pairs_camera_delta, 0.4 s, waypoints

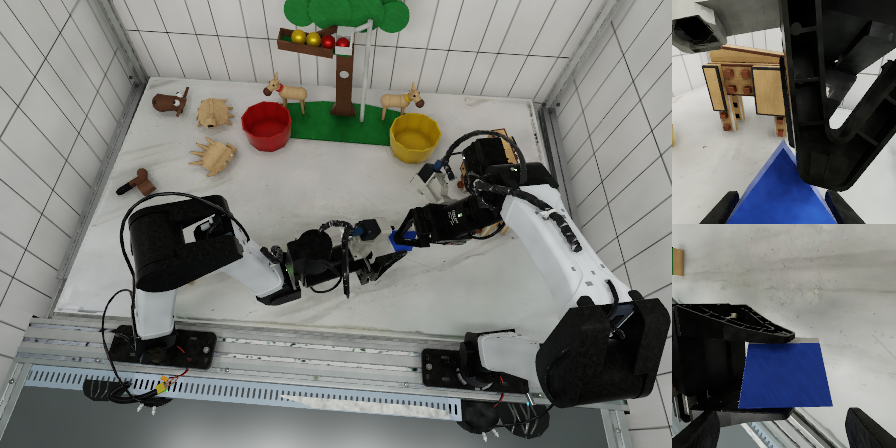R 144 26 760, -61 33 72, 76 -1 65, 75. L 114 36 790, 93 -28 25, 37 82 -43, 52. Camera 847, 1 -48 -88

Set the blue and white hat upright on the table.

R: position x=-13 y=+1 z=+21 rotation rx=+0.5 ry=+0.1 rz=+0.9 grip=+1 | L: position x=+0 y=-1 z=-1 rotation rx=+0.1 ry=+0.1 rz=-0.1 grip=-41
